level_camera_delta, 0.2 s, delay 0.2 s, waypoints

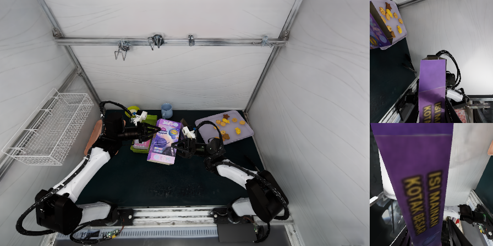R -42 606 352, -98 -18 -1, -18 97 16, 44. L -118 579 422, 96 14 25, 19 -97 -17, 27. Camera 927, 1 78 63, 100 -1 0

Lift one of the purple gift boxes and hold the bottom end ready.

R499499499501500501482 L500500500500499500495
